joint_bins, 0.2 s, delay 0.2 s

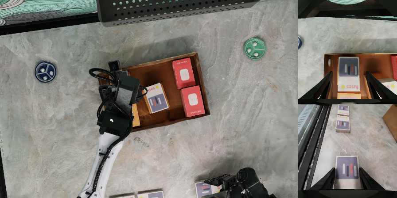R joints 24 55 15 -21 -41 -59, 133 -126 44, 8 74 -66, 99 0 13, 56. L joints -24 128 109 -42 -14 -25, 517 111 98, 54 2 -84, 7 -100 2, 77. Camera 406 35 1273, 4 -1 -100, -14 -99 0

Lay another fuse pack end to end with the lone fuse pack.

129 142 129 127 129 130 120 128 132 128 129 129 129 216
